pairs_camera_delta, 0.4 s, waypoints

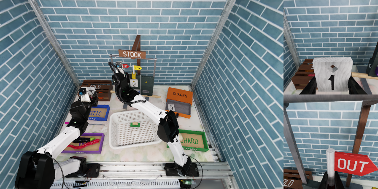R -129 -154 781, -8 -76 65, 100 -7 3, 10. L -331 -12 796, -1 -77 64, 100 0 1, 51. Camera 893, 1 -64 -76

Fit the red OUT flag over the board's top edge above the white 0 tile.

R: position x=+3 y=+0 z=-7 rotation rx=+0.9 ry=-0.7 rz=+0.9 grip=-6 | L: position x=+0 y=+0 z=+0 grip=-41
